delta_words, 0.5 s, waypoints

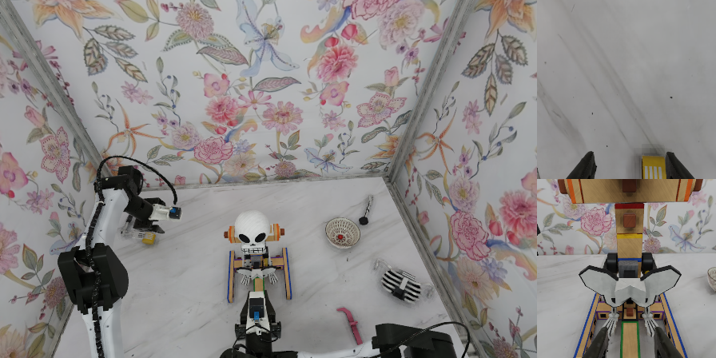R -43 691 271, -5 9 99, 100 2 5, 35. L -368 764 543, 28 94 20, -9 24 -97, 55. Camera 866, -2 72 70, 100 2 0

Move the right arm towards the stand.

R up 2 away 3 tipaway 0 close 1 L left 56 down 20 near 12 tipnear 3 ccw 2 tipleft 9 open 1
